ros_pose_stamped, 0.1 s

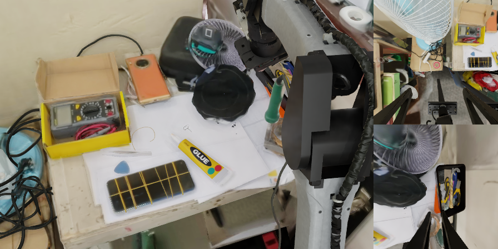R 470 -338 133, 28 -31 -91, 1 -95 32, 21. L 278 250 289, 44 0 -90, 2 -100 1, 93. Camera -40 1 688, 58 -19 -79, -30 -95 1
right_pose: {position: {x: 0.4698, y: -0.3375, z: 0.1328}, orientation: {x: 0.977, y: 0.028, z: 0.137, w: 0.162}}
right_gripper: {position: 0.0207}
left_pose: {position: {x: 0.2782, y: 0.2504, z: 0.2889}, orientation: {x: 0.974, y: 0.010, z: 0.227, w: 0.003}}
left_gripper: {position: 0.0932}

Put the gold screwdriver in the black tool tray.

right_pose: {position: {x: 0.4667, y: -0.3316, z: 0.1498}, orientation: {x: 0.976, y: 0.020, z: 0.155, w: 0.155}}
right_gripper: {position: 0.0208}
left_pose: {position: {x: 0.2783, y: 0.2503, z: 0.2889}, orientation: {x: 0.974, y: 0.010, z: 0.227, w: 0.003}}
